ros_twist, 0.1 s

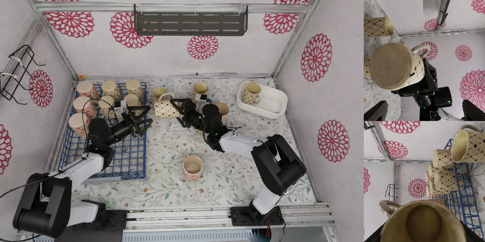R 397 8 206, 64 75 -13, -3 -14 -99, 76. L 335 110 244, 56 -83 0, -5 -3 100, 91. Camera -104 0 913, 52 -2 -85, -3 -100 1

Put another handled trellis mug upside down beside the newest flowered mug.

right_twist: {linear: {x: 0.003, y: -0.001, z: 0.009}, angular: {x: 0.06, y: -0.01, z: -0.01}}
right_gripper: {position: 0.035}
left_twist: {linear: {x: 0.002, y: 0.008, z: 0.000}, angular: {x: 0.00, y: 0.00, z: 0.00}}
left_gripper: {position: 0.092}
